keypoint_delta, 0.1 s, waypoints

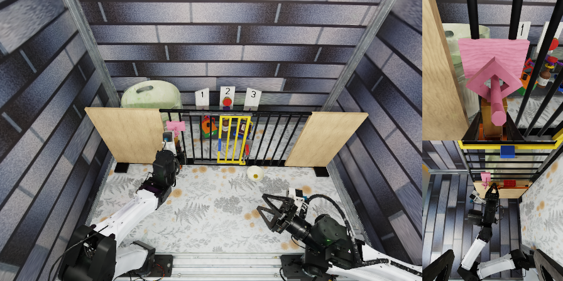R 174 630 262, -78 1 62, 1 100 0, 94. L -137 640 519, 4 15 99, 100 -2 -3, 24. Camera 886, 1 77 64, 100 -1 0

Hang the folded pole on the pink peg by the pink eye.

R500500501500496499500505499 L501508500477501501526499499
